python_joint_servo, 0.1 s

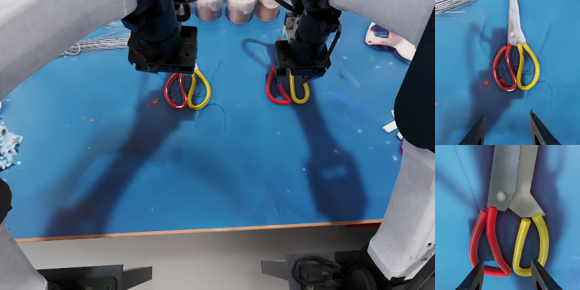R joints 9 125 98 -63 1 8, 414 -198 32, 1 0 -100, 1 -100 0, 50. L joints -30 115 102 -65 -5 -24, 381 55 126, 24 -2 -97, -10 -99 0, 47. Camera 58 0 543, 37 -5 -93, -6 -100 3
right.servo_j([0.151, 2.186, 1.712, -1.096, 0.012, 0.142])
right.gripper.move(0.050)
left.servo_j([-0.531, 2.000, 1.774, -1.138, -0.086, -0.417])
left.gripper.move(0.047)

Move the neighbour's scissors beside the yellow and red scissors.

right.servo_j([0.150, 2.198, 1.714, -1.102, 0.008, 0.140])
right.gripper.move(0.051)
